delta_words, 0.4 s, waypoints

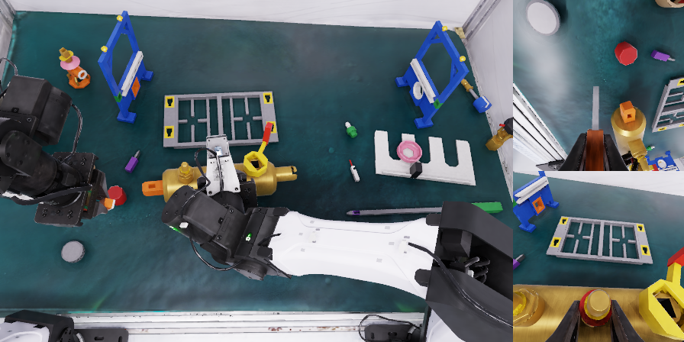R -34 610 296, -13 50 85, 99 0 15, 30. L -221 574 221, 21 97 11, 9 -13 99, 13. Camera 724, 4 90 44, 100 -5 0

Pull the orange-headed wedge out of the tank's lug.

R right 0 tipaway 0 close 30 L left 60 down 67 away 9 tipaway 5 cw 10 tipleft 30 close 13
